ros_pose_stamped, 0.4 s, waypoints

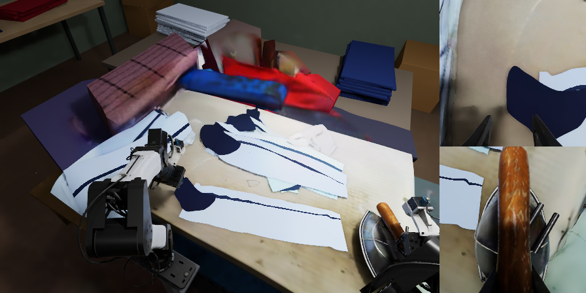R 312 -348 129, 37 22 -90, 48 -88 -2, 31. L 225 329 74, 42 7 -91, 17 -99 1, 46. Camera -157 -62 775, 61 34 -72, 49 -87 0
right_pose: {position: {x: 0.3125, y: -0.3483, z: 0.1292}, orientation: {x: -0.945, y: -0.239, z: -0.214, w: 0.065}}
right_gripper: {position: 0.0313}
left_pose: {position: {x: 0.2253, y: 0.3287, z: 0.0743}, orientation: {x: -0.973, y: -0.084, z: -0.215, w: 0.016}}
left_gripper: {position: 0.0455}

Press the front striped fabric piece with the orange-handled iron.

right_pose: {position: {x: 0.3154, y: -0.2762, z: 0.1266}, orientation: {x: -0.863, y: -0.454, z: -0.192, w: 0.112}}
right_gripper: {position: 0.0000}
left_pose: {position: {x: 0.2252, y: 0.3286, z: 0.0742}, orientation: {x: -0.973, y: -0.084, z: -0.215, w: 0.015}}
left_gripper: {position: 0.0444}
